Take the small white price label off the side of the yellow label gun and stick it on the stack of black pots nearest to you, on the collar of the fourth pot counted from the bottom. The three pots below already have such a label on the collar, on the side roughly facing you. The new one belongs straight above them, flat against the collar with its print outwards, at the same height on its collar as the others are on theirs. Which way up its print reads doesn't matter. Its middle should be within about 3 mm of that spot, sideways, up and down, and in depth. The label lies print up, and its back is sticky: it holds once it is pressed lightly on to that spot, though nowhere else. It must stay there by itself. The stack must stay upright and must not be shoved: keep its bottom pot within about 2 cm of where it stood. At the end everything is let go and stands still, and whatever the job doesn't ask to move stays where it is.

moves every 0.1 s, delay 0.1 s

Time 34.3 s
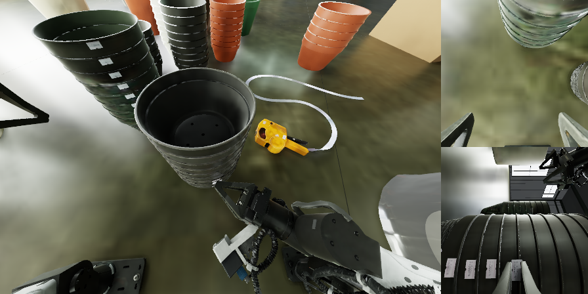C559 R505569266412499548500400498010 L419542285498588548600500503094

R498502503499501499500
R498500502
R498501502
R498501502
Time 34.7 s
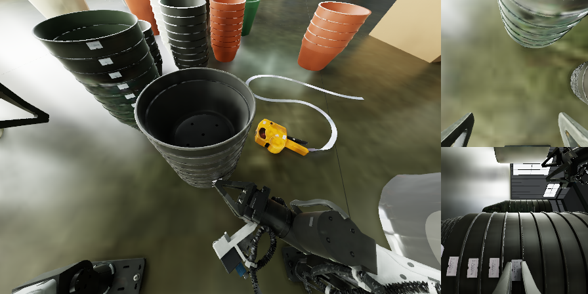C559 R505570266413500549500400499010 L419542285498588548600500503094

R498500502
R499500502
R499500502
R499500502
R499500502
R499500502
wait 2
R499500503
R499500504
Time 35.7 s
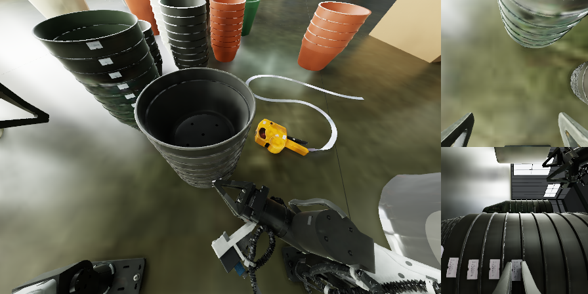C559 R504570267413500548499400499010 L419542285498588548600500503094

R499500504499501499500
R499500504
R498500503
R499500503
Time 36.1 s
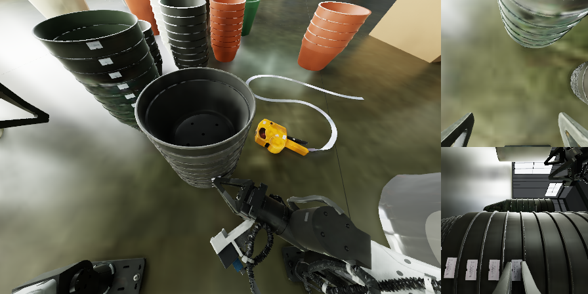C559 R504571268413501549498400500010 L419542285498588548600500503094

R499499503
R499500501500500500500
R498500501
R498500502
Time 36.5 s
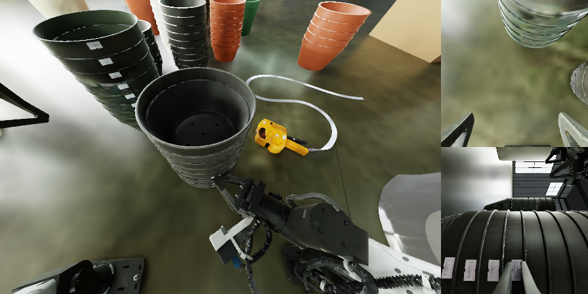C559 R503571269413502550498400500010 L419542285498588548600500503094

hold
hold
hold
hold
